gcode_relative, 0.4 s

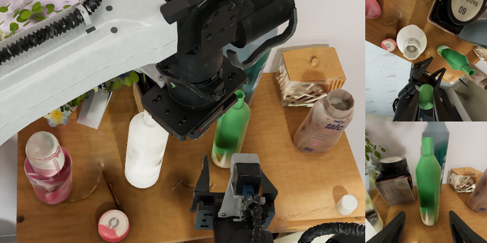R 355 -4 75, 95 30 -6, 30 -95 -1, 65. L 322 51 209, 10 -10 -99, 88 -46 14, 20. Camera -9 13 759, 51 9 -85, 29 -95 8

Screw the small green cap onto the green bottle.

T1 G91 G1 X0.6 Y0.4 Z-0.5 A0.0 B0.0 C0.0 S64.9
T2 G91 G1 X1.1 Y-0.3 Z-2.6 A0.1 B0.1 C-0.3 S4.9
